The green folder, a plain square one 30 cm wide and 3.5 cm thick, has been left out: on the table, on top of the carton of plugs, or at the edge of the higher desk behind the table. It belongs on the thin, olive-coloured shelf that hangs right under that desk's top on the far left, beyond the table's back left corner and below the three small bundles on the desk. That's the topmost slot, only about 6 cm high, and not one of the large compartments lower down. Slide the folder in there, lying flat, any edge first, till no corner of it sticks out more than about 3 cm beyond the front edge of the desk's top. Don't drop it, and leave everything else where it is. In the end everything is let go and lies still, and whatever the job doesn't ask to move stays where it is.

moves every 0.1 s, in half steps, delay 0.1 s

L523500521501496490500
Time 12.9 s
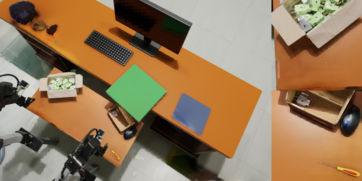C575 R446809261524587544587501451093 L330812328526589538585498447093

L546502540501492478500
L560502555501490471500
L575502559501490464500
L584500559501490460500
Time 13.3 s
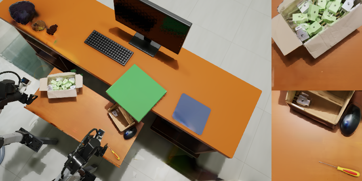C575 R446809261524587544587501451093 L336813335531586539587491451093

L582496555501492460500
L586492555500492458500
L589492555499494456500
L586492548497494457500
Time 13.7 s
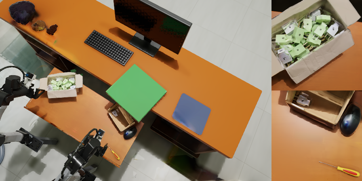C575 R446809261524587544587501451093 L345814342542581541587478455093

L590494546494496457500
L591490544493496455500
L586490540495498458500
L590490538492500458500
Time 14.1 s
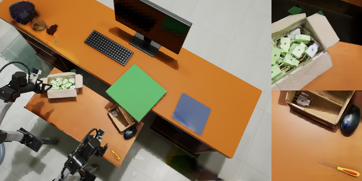C575 R446809261524587544587501451093 L359815350556572541582459460093

L593490536491502456500
L586488532491502459500
L590488527490504457500
L595488523487506456500
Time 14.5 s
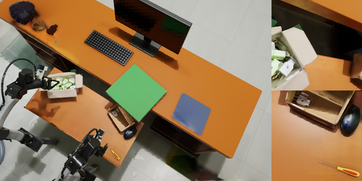C575 R446809261524587544587501451093 L370815355568563538574443463093

L585488520489506460500
L590492517486508459500
L593490513484510458500
L582488510487510464500
